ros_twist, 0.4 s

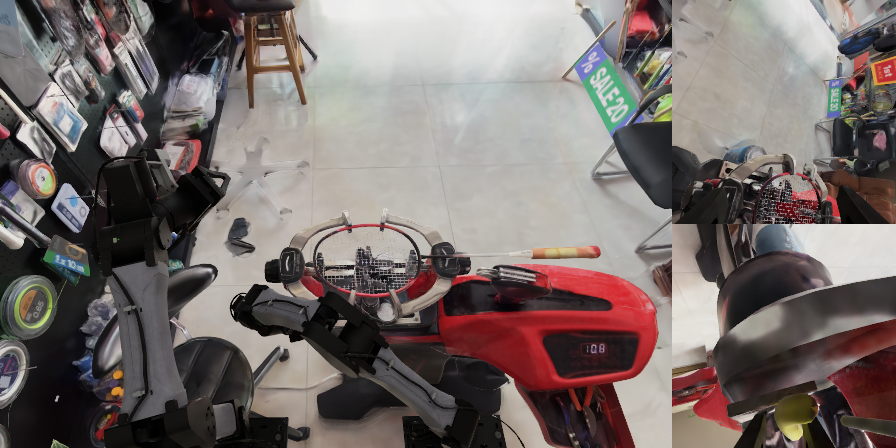R 284 65 910, 36 -57 -73, 93 23 28, 24. L 375 239 1321, 79 -33 -51, 18 -68 71, 69. Camera -90 4 1902, 55 1 -83, -1 -100 -2

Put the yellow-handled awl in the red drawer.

right_twist: {linear: {x: 0.001, y: -0.001, z: -0.003}, angular: {x: 0.01, y: 0.00, z: 0.00}}
right_gripper: {position: 0.000}
left_twist: {linear: {x: 0.000, y: 0.000, z: 0.000}, angular: {x: 0.00, y: 0.00, z: 0.00}}
left_gripper: {position: 0.069}
